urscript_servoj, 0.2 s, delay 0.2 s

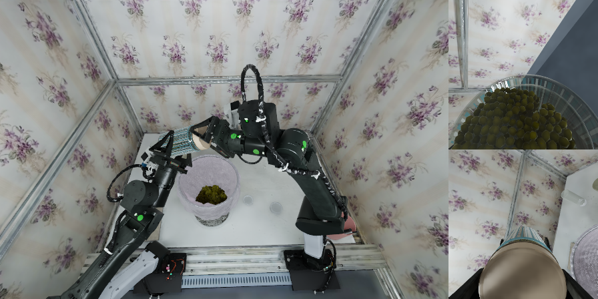R joints 59 113 160 -66 -2 67, 232 104 509, 46 83 -31, 20 -44 -87, 75. L joints -31 42 46 20 -10 -104, 250 180 474, 85 -32 41, -26 42 87, 76. Camera -127 53 878, 64 -2 -77, -2 -100 0
servoj([1.0221, 1.9664, 2.7883, -1.1470, -0.0390, 1.1679]) # right
rq_move(50) # right
servoj([-0.5479, 0.7322, 0.8028, 0.3555, -0.1806, -1.8075]) # left
rq_move(48) # left

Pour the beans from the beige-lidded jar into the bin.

servoj([1.0054, 1.6731, 2.1791, -0.7566, -0.0862, 0.9803]) # right
rq_move(95) # right
servoj([-0.6271, 0.8001, 0.6159, 0.8139, -0.2711, -1.6468]) # left
rq_move(94) # left
